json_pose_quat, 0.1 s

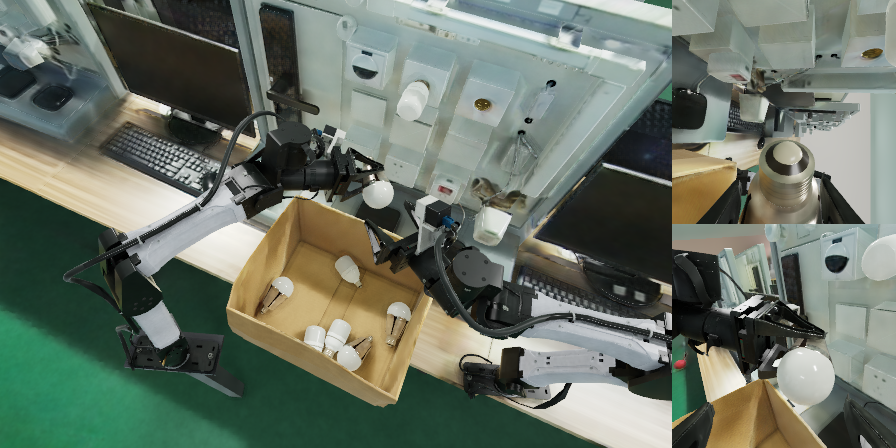R 192 -70 408, 81 59 1, 58 -80 -17, 86. L 295 -38 389, 26 -94 -24, 0 -25 97, 50. Camera -173 8 982, 51 3 -86, 8 -100 1
{"right": {"position": [0.192, -0.070, 0.408], "rotation": [0.275, -0.687, -0.160, -0.653], "gripper": 0.086}, "left": {"position": [0.295, -0.038, 0.389], "rotation": [0.608, 0.783, 0.082, 0.104], "gripper": 0.050}}

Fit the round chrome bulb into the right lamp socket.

{"right": {"position": [0.203, -0.080, 0.397], "rotation": [0.251, -0.696, -0.123, -0.661], "gripper": 0.087}, "left": {"position": [0.291, -0.041, 0.395], "rotation": [0.625, 0.768, 0.131, 0.044], "gripper": 0.023}}
